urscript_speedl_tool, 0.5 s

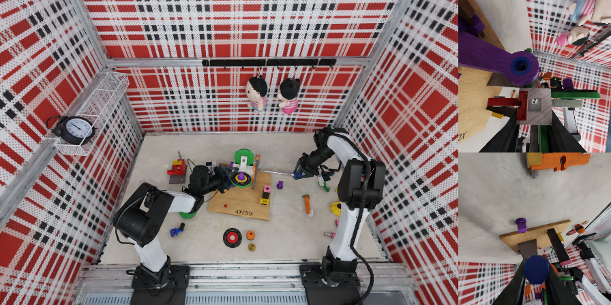R 295 750 496, -53 84 -14, -17 -26 -95, 26. L 25 719 487, 81 18 55, 5 -97 25, 40. Camera 880, 0 77 64, 100 0 0

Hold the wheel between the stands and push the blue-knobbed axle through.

speedl(in_tool([0.000, 0.000, 0.000, 0.00, 0.00, 0.00]), a=5) # right
rq_move(255) # right
speedl(in_tool([0.019, -0.009, 0.019, 0.00, 0.00, 0.00]), a=5) # left
rq_move(255) # left
